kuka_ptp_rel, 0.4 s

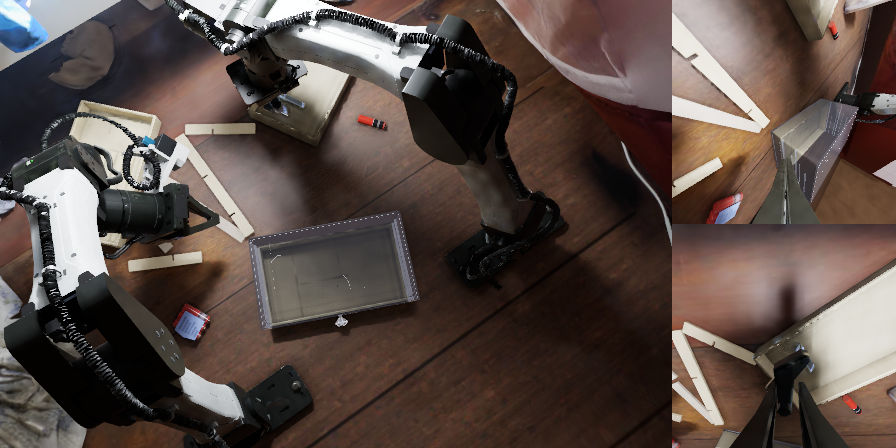R joints 26 124 107 -67 4 29, 407 -64 78, 13 -2 -99, -6 -100 1, 22. L joints -4 112 81 -82 40 33, 274 124 99, -34 -62 -71, -33 -63 70, 0. Camera 46 56 856, 15 -10 -98, -56 -83 0

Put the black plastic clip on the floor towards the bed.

R: PTP_REL {A1 -2.64, A2 -4.63, A3 -5.35, A4 2.56, A5 1.00, A6 -2.63}
R: GRIP(17.0)
